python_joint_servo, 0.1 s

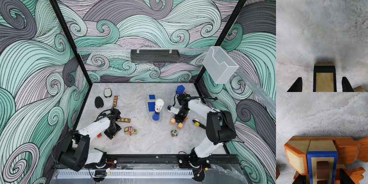R joints 8 97 62 -54 0 -43, 288 -264 45, 2 0 -100, 77 -64 1, 47. L joints -20 76 39 -53 0 -72, 178 238 28, -1 0 -100, 78 -62 -1, 59. Camera -138 68 869, 66 -1 -75, 0 -100 0
right.servo_j([0.142, 1.692, 1.082, -0.951, 0.000, -0.748])
right.gripper.move(0.047)
left.servo_j([-0.347, 1.328, 0.674, -0.931, 0.003, -1.255])
left.gripper.move(0.059)

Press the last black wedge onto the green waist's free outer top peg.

left.servo_j([-0.350, 1.347, 0.655, -0.879, 0.003, -1.256])
